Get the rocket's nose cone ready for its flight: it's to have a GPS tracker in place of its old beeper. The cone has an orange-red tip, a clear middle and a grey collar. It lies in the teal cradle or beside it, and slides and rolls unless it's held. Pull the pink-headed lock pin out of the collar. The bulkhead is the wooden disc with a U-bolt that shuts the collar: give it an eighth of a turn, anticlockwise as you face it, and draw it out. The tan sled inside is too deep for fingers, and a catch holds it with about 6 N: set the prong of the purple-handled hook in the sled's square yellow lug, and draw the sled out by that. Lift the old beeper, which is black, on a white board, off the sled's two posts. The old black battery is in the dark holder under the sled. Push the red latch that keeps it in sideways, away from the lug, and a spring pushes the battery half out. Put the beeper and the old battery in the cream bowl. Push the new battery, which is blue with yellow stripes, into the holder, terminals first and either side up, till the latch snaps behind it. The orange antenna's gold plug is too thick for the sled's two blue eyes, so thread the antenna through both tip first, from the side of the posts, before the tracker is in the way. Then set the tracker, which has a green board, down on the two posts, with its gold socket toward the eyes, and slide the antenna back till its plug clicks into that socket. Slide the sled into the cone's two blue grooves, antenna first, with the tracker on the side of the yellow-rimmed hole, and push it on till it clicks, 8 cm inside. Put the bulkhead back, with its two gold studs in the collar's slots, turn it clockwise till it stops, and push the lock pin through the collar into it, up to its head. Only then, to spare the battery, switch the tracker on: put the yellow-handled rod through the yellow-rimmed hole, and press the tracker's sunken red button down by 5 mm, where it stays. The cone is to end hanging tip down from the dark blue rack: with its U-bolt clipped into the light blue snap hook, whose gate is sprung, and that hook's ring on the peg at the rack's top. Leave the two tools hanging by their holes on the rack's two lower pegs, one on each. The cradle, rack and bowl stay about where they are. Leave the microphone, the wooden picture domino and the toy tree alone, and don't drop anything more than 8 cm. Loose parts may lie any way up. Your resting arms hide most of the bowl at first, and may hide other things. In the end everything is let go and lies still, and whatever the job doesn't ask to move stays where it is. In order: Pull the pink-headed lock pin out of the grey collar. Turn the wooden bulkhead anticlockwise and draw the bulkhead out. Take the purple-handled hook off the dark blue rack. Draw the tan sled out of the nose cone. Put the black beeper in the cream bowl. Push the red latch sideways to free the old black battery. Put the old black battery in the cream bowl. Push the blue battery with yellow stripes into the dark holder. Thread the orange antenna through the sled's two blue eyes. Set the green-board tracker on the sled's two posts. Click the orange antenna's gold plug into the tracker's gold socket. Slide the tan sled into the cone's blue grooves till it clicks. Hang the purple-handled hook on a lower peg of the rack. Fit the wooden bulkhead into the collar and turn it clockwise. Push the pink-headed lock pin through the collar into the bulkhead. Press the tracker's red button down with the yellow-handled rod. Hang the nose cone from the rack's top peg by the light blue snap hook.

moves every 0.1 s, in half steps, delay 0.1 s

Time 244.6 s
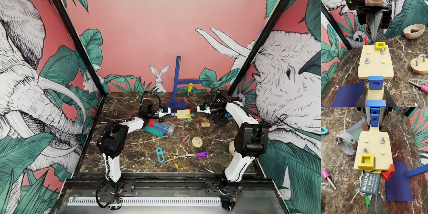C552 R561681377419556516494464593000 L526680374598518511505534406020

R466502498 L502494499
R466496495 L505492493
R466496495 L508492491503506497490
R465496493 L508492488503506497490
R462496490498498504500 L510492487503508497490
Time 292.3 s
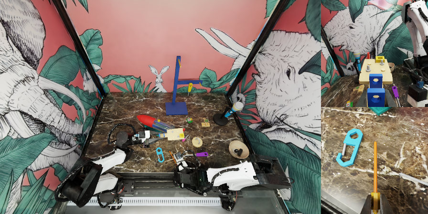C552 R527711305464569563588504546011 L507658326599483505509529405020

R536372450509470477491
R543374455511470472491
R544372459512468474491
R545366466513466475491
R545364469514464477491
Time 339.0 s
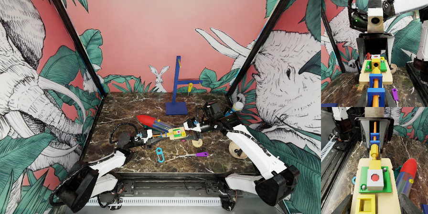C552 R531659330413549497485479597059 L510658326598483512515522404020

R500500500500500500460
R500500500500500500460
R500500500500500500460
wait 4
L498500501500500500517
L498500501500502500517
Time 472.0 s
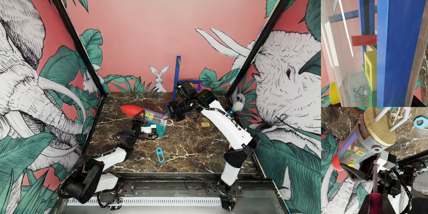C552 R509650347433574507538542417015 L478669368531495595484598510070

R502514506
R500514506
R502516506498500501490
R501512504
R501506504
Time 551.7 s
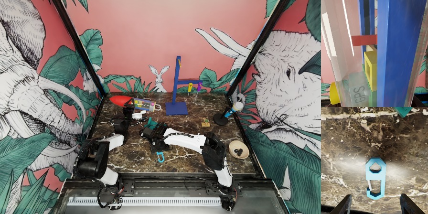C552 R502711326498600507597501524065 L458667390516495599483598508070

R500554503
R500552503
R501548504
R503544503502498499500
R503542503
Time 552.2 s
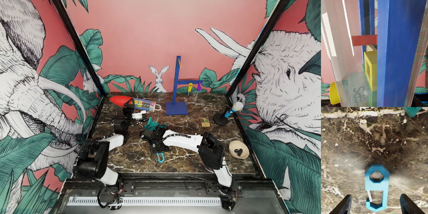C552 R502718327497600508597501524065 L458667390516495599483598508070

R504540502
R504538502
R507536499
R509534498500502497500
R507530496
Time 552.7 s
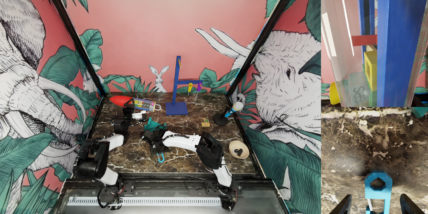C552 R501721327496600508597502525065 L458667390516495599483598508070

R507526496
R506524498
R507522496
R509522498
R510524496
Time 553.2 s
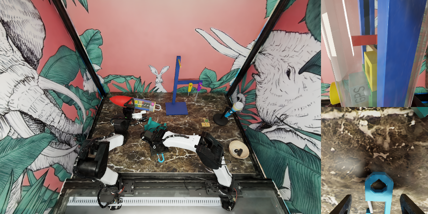C552 R501722327495600508597502525066 L458667390516495599483598508070

R509520498
R506512498
hold
hold
hold
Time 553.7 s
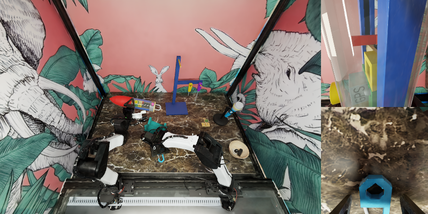C552 R502725327498600508597500524066 L458667390516495599483598508070

hold
hold
R500498500500500500460
R500498500500500500460
R500498500500500500460
R500498500500500500463
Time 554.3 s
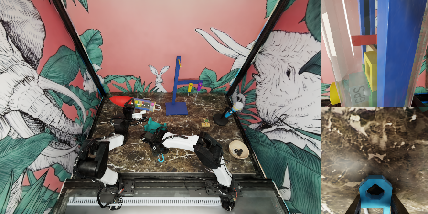C552 R502725327498600508597500524038 L458667390516495599483598508070

R500498500498500501463
R500498500500500500463
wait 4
R503468500 L500500500499498498490
R504438502 L501500502
R504410505503498500490 L501502504499496496490
R500412506 L498504504498496494490
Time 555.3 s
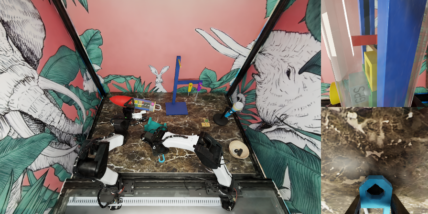C552 R503723327500600507597499524038 L458667390516494599483598508070

R505404522516496513490 L513504510497498484490
R515404532527492519490 L527506513493500474490
R516418534526492517490 L529508515493502474490
R517416541531492521490 L536518517490502467490
R512416548535490522490 L537534521484502463490
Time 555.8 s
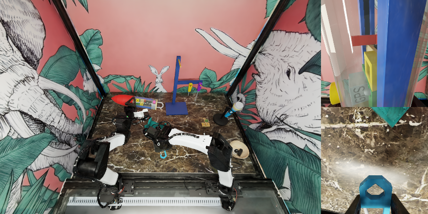C552 R506708330493599516597503525038 L462663391517492598492599510070

R512428542533490519490 L534540521483500465490
R511416546537490521490 L540538521483502462490
R508408552541490523490 L540536521483502459490
R508418546537492521490 L534532521486500462490
R509410550540494521490 L538534520484500461490
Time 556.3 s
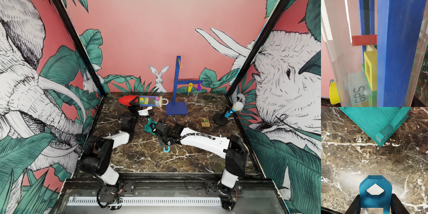C552 R510697336483593532595507530038 L471665393519493598513599504070

R510406555542494522490 L538534520483500459490
R509414547540494519490 L535532520486500462490
R510406552543496519490 L538534520484502461490
R510400555545496519490 L541536520483502459490
R509408550543498519490 L537536518486502462490
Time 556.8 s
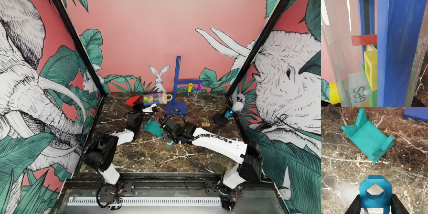C552 R515685342475584548594508534038 L478666395520494598535594498070

R512402553544500517490 L540534519486502462490
R512396553547500518490 L543536519484502461490
R509402550544500517490 L538532517486502462490
R513396552546502516490 L541530517486502462490
R513388555547504518490 L543532519484502461490
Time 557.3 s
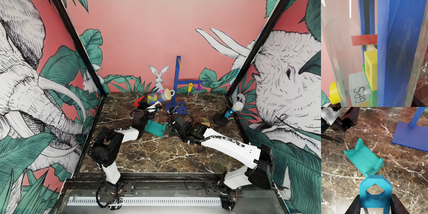C552 R519672350471571564593506536038 L487668398522495597555583492070

R512392553546506516490 L540534519486502465490
R513388552546506516490 L541540517484502463490
R513384552547508518490 L543544516483502465490
R515382551547508518490 L541542517484502466490
R518374551547510518490 L543540516486502465490
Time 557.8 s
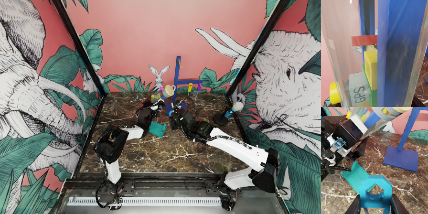C552 R522660358471555578594503533038 L494669400524495597572568486070

R518368551550510518490 L543538516486504465490
R518364551550512518490 L543540516484502466490
R519356555551514519490 L546540516484504463490
R520350560553516518490 L550540518483504462490
R516362552547514518490 L543542516484504466490
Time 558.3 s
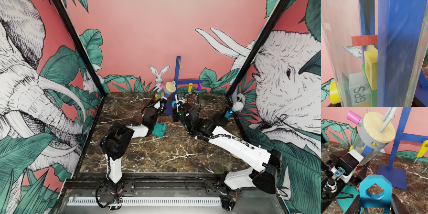C552 R526647367475538589596499527038 L503670403526494596585549480070

R516368552547514515490 L543546516484502469490
R516374552546516513490 L544548515483502468490
R516378549544516515490 L543546513484502469490
R521370548546518516490 L546548513484504469490
R524362546546518516490 L546548513484504469490
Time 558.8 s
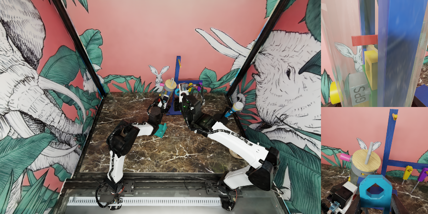C552 R529633377483519597598496518038 L511671405527492596593526476070

R524366543544518515490 L544546515484504472490
R523372551544518515490 L544548517485504473490
R521382558544516515490 L545548519483504475490
R515402548537512513490 L536550517486504483490
R508432549529506512490 L525550520486504493490
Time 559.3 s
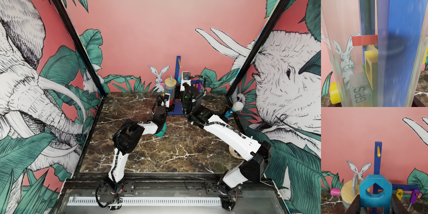C552 R533619388494501600600497506038 L518672408529490595596504472070

R501452547523500512490 L515550521489502499490
R498460549522496513490 L514548525490502504490
R495466546520494511490 L514548522490504506490
R488460529519490510490 L512548516491504508490
R488450513519490510490 L511550522491504511490
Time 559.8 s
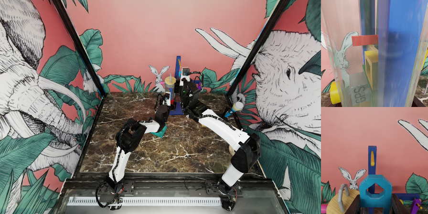C552 R534621398499497600600497501038 L521672410529490595595496470070

R491442502520492511490 L509550526492502512490
R494442500519494513490 L506550532492502512490
R497444500518494511490 L504552526492502512490
R497452500516494510490 L502548524492500512490
R497458500515496508490 L504546523494500511490
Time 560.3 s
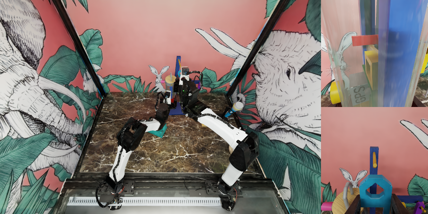C552 R534621400497496600600498503038 L522672414530490595595496470070

R496462498514496507490 L505540524494500511490
R496466498514496507490 L502540524495500510490
R496466498514496507490 L500542521494500511490
R496466498514496507490 L500546516494500511490
R496466498514496507490 L502548511492500512490
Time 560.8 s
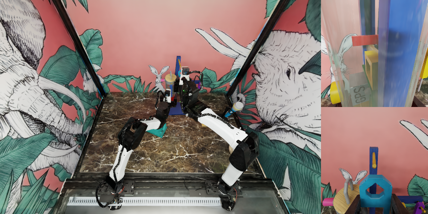C552 R534621400497496600600498502038 L522671416529488595595496470070

R494466500512496505490 L504550510492500512490
R494466500512496505490 L505548509492500512490
R496470498511496506490 L505548509492500512490
R496472498510496505490 L504544507494500511490
R496478498507496505490 L502532506495500510490
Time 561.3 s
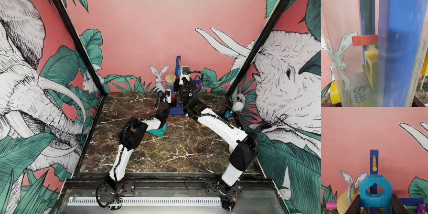C552 R533619400497493600600499503038 L522674417529491595595497470070

R499484498 L500514503498500507490
R500490500 L498496501
L497486500
L497484500
L499484498
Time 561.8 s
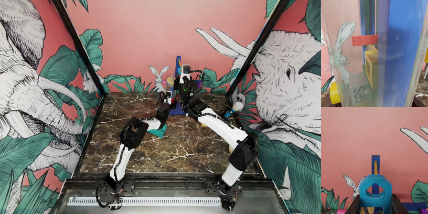C552 R533616400495490599600500505038 L522679418530495595595501470070

L499486498
L499486498
L499486498
L500486500
L500486500
L499486498
L499488498
L499490498
L499492498
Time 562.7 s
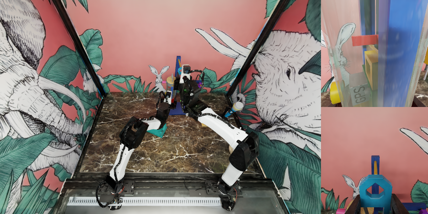C552 R533616400495490599600500505038 L522678418530495595595501470070

L499492498
L499494498
L499494498
L499496498
hold
R499502511 L499496498
R497504521501498502490
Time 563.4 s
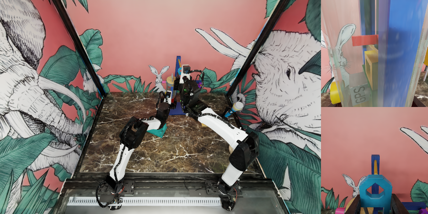C552 R533617400495491599600500505038 L522678418530494595595500470070

R497506527
R497510524
R496508520498496501490
R495502515
R495500512
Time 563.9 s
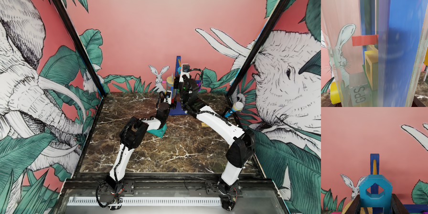C552 R533618405495491600600500505038 L522678418530494595595500470070

R495500512
R496502514502500499490
R498500513
R498502507 L500506500
L500506500
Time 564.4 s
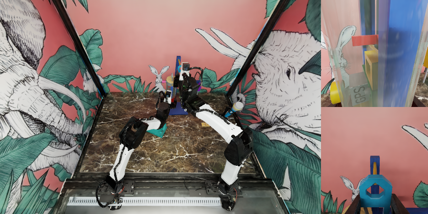C552 R533618407495491599600501505038 L522677418530493595595500470070

L500506500
L500506500
L500506500
L500506500
L500506500
L500506500
L500506500
L500506500
L500506500
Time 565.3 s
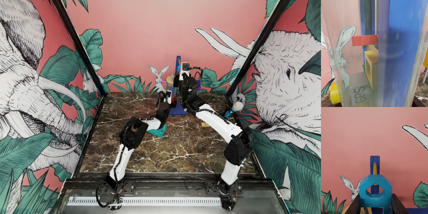C552 R533618407495491599600501505038 L522677418530493595595500470070

L500504500
L500504500
L500506500
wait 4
R498504507
R498506513499498498490
R496506514
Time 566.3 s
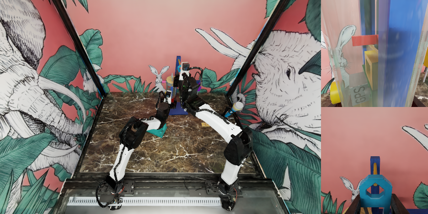C552 R533618407495490599600500505038 L522677418530493595595500470070

R500498516
R503490516
R503494519
R503500521499502498490
R502500514
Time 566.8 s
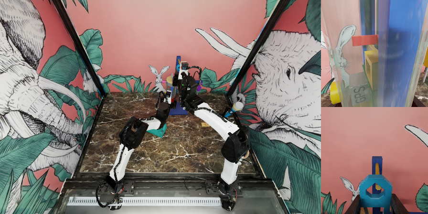C552 R532619411494490599600500506038 L522677418530493595595500470070

R502500514
R503500513
R505500515
R504502517
R506502519
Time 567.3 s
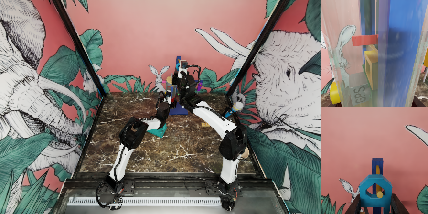C552 R532619413495489599600501505038 L522677418530493595595500470070

R504502517
R506504510
R505508503
R504506502
R504506502
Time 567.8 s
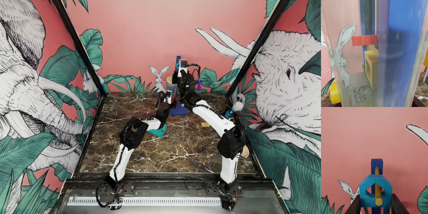C552 R532619416495489599600500505038 L522677418530493595595500470070

R504506502
R504506502
R506506500
R504506502
R503506500
R503504500
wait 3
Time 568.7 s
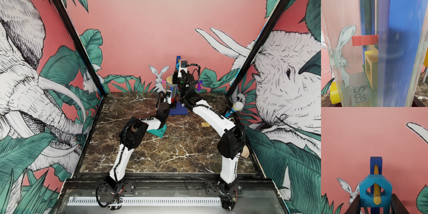C552 R532620416495491599600499505038 L522677418530493595595500470070

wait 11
R500496497
R500496497
R500496497
R505490496502500490490 L506498500500496500490
R509486492503498479490 L514496501498492501490
R512486492502498472490 L520492501500492503490
R513484494502500469490 L524488506500492503490
R510484494503500473490 L532490504498496504490
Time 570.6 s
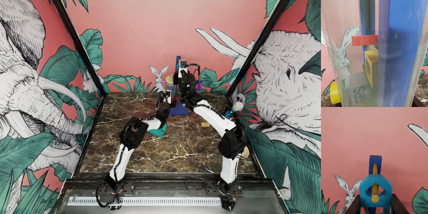C552 R533621416494492599599491506038 L521676418525492596597499475070

R509486495502500477490 L534496502495496507490
R508488493500500484490 L530506501494498508490
R508488493501500492490 L527512503494498508490
R508488493 L525512505494498508490
R508486493 L525514505494500508490
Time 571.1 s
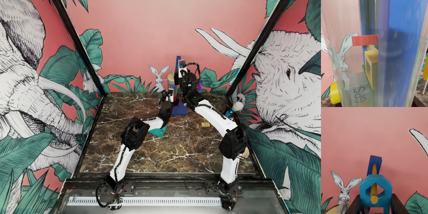C552 R534620416492492599598481506038 L524672418523490597597499476070

R506486495 L523512502494500508490
R505486496503502500490 L520510501495504507490
R503486497505502503490 L518508503495506504490
R502488499504502505490 L517508504495506504490
R502486499504502505490 L518508503495506504490
R502486499 L517508504495506504490
R502486499 L518508503495506504490
R502486499 L518508503495506504490
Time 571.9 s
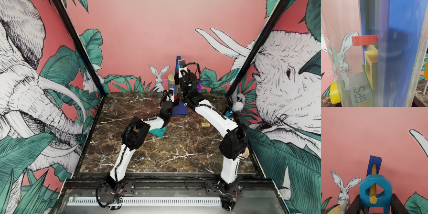C552 R534620416492492599598480506038 L525672419522491597597499477070

R502488499 L515508503495504504490
R502488499 L513510502
R502488499 L508510501
R502488499 L506506498
R502490499 L503500497
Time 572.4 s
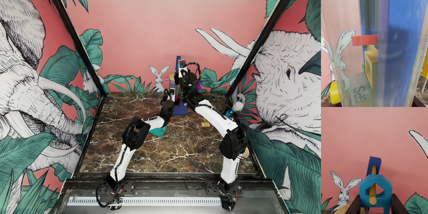C552 R534619416492491599598481506038 L527673420524494597597501476070

R500492500 L503496497
L502494499
L499494498
R498504501 L497494500
R498506501 L497494500
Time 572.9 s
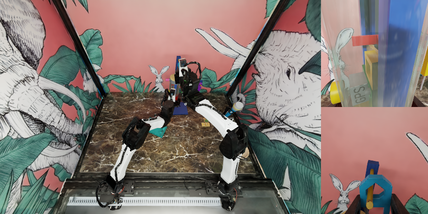C552 R535618416493490599598482505038 L527674419525495597597501475070

R498506501 L497494500
R500506503 L497494500
R500506503 L497494500
R498506501 L497496500
R498506501 L497496500
R498506501 L497494500
R500506503 L497494500
R498506501 L497496500
R500506503 L497496500
R498506501 L497496500
R495508504499502508490 L498496501
R492510507501504520490
R494508508501504526490
R491506508504504529490
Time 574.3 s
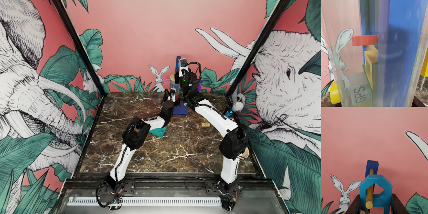C552 R535618416494490599599486504038 L527674419525494597597501475070

R487504506502500530490
R485502505502500530490
R484502503501498531490
R484506503501498531490
R483512504499498530490
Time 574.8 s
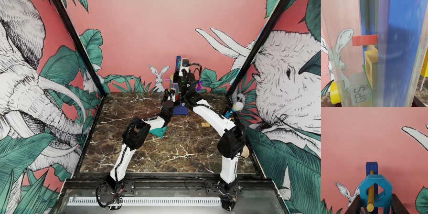C552 R534618416498488599600504503038 L527673419525494597597501475070

R481514506498498531490
R478514505496496530490
R477516504495496528490
R477514504495496528490
R476514502495494528490 L504504499
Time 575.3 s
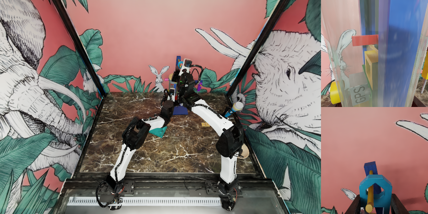C552 R534618416502488599598522501038 L527673419523493597597499477070

R476510502495494525490 L506504498
R474508501496492522490 L507506496
R480502501496492511490 L509508495498504504490
R486496499498490501490 L510508496500504506490
R486496499499490498490 L510510496500504506490
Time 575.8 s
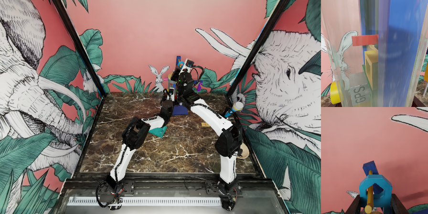C552 R533618416504490599594534500038 L526672420522492597597498477070

R484496500499490498490 L512510495500504506490
R484496500500490500490 L510510496498504504490
R484496500502490499490 L509510495498504504490
R484496500502490499490 L509510495498504504490
R484496500502490499490 L509510495498504504490
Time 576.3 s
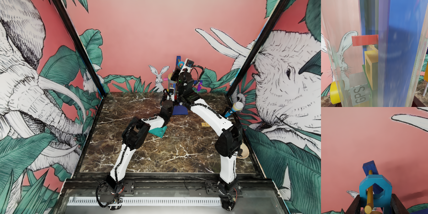C552 R533618417503491600594534500038 L526672420522492597597498477070

R484496500502492499490 L509510495498504504490
R485496497500492500490 L509508495
R485496497500494500490 L507508496
R486496496501494502490 L507508496
R486496496501494502490 L507508496
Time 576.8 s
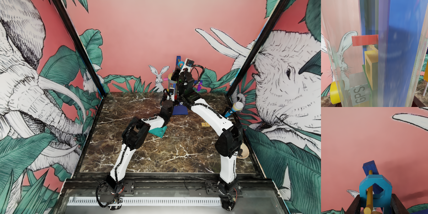C552 R533618417502491600594533501038 L526672420523492597597498477070

R487496498503494500490 L507508496
R487496498503494500490 L507508496
R487496498503494500490 L507508496
R487496498 L507508496
R489498496502496493490 L506508498
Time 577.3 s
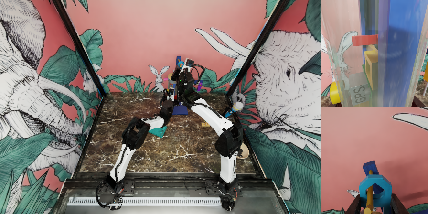C552 R533618417502491600594533501038 L526672420523492597597498477070

R489498496503496485490 L506508498
R492500497502496477490 L506508498
R492502497503496473490 L506508498
R493504495502494472490 L506508498
R495506494504496470490 L504506499
